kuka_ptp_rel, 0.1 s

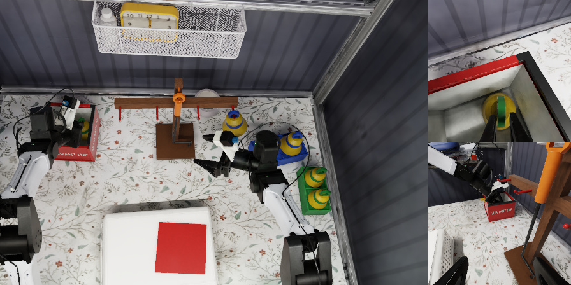R joints 5 101 66 13 -62 -20, 434 -111 231, 35 92 -18, 93 -35 -1, 75. L joints 1 127 94 -12 18 17, 586 266 85, 69 -31 -66, -38 -92 3, 17. Camera 2 -2 1205, 42 -13 -90, -6 -99 12

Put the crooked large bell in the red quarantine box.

R: PTP_REL {A1 -1.49, A2 -1.69, A3 -0.85, A4 -0.96, A5 1.21, A6 -0.62}
R: GRIP(74.9)
L: PTP_REL {A1 0.26, A2 -1.30, A3 -0.15, A4 -1.03, A5 0.17, A6 0.19}
L: GRIP(16.5)
